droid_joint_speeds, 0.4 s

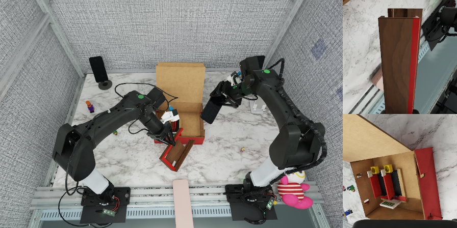R joints 5 93 86 -60 -31 30, 359 -189 205, 29 53 -80, -23 -77 -59, 73. L joints -38 93 77 -69 45 -7, 165 26 174, -39 -59 -71, -39 -59 70, 18. Camera -144 30 856, 55 -1 -84, -2 -100 0

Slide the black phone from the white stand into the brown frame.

[0.15, 0.06, -0.25, 0.26, -0.22, 0.26, 0.68, 0.00, 0.00, 0.00, 0.00, 0.00, 0.00, 1.00]
